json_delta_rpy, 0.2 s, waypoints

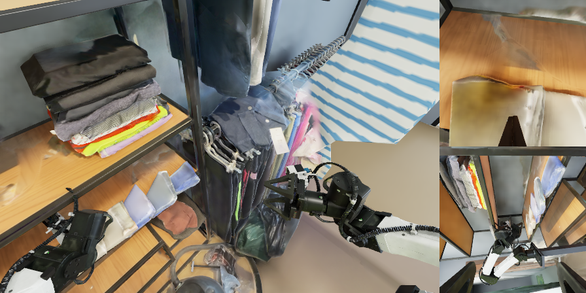R 268 -90 216, 31 94 -15, -7 -14 -99, 90. L 204 473 92, 46 60 -65, 80 -59 3, 0. Camera -4 51 727, 66 -1 -75, -2 -100 0

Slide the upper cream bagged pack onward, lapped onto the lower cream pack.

{"right": {"position": {"x": -0.1, "y": 0.0, "z": 0.0}, "grip": 0.97}, "left": {"position": {"x": -6.6, "y": 0.4, "z": -5.5}, "rotation": {"roll": -0.2, "pitch": 3.0, "yaw": -1.0}}}
